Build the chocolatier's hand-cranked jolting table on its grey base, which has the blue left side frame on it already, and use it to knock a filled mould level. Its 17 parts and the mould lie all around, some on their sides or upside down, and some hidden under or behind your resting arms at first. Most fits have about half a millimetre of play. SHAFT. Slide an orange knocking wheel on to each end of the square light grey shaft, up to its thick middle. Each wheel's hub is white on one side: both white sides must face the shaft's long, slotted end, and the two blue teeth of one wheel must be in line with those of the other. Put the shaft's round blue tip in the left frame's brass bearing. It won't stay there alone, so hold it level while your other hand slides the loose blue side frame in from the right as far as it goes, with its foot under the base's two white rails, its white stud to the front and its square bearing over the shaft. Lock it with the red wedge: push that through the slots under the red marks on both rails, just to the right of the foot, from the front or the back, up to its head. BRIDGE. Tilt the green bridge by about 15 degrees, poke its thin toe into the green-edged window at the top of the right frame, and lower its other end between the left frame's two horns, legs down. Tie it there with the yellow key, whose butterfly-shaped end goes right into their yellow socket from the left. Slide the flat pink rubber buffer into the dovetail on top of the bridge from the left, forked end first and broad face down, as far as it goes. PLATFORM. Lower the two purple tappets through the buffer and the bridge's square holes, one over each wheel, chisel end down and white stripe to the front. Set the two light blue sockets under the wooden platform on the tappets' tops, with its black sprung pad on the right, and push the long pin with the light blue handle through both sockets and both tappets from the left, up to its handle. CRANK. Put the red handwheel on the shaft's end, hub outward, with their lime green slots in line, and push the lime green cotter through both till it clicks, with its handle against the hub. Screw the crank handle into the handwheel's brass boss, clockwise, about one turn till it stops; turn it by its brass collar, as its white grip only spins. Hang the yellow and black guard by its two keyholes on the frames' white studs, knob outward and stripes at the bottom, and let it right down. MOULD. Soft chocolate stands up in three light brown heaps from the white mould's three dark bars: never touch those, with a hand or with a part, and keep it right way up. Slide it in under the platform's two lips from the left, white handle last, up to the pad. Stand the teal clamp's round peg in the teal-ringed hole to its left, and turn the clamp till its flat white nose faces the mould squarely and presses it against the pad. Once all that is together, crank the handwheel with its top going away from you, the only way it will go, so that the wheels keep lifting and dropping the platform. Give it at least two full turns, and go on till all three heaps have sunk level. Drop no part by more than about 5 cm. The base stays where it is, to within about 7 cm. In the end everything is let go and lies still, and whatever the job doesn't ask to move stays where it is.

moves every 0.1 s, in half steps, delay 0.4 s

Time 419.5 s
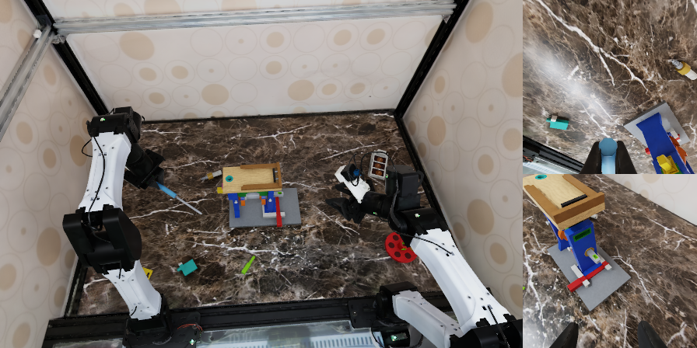C557 R547685351433553551561500579047 L429688358517599501545492589013

L521514510491460491490
L523514510493462491490
L523514510493462491490
L524514508493464489490
L533514508493470491490
